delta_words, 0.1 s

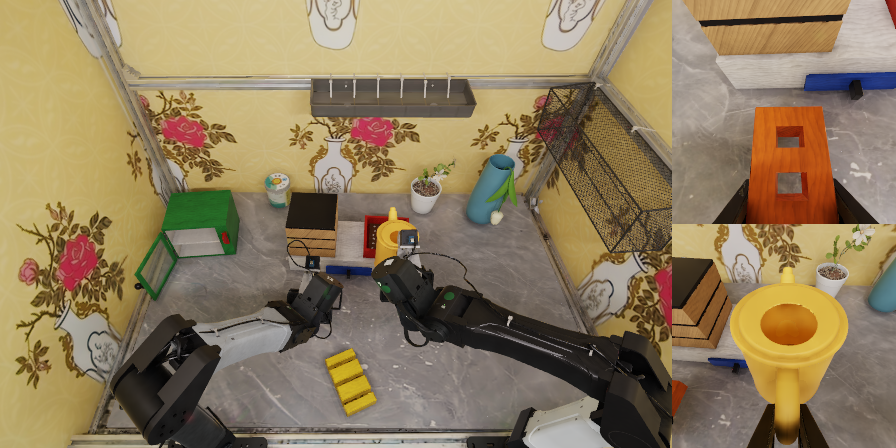R 136 683 454, 0 52 86, 100 0 1, 15. L -61 813 456, 1 70 71, 100 5 -6, 48. Camera 894, 0 76 65, 100 0 0

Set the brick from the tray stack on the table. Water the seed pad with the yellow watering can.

R up 5 away 1 tipaway 1 tipleft 1 close 15 L right 6 up 3 away 14 tipaway 5 cw 1 tipright 2 close 12
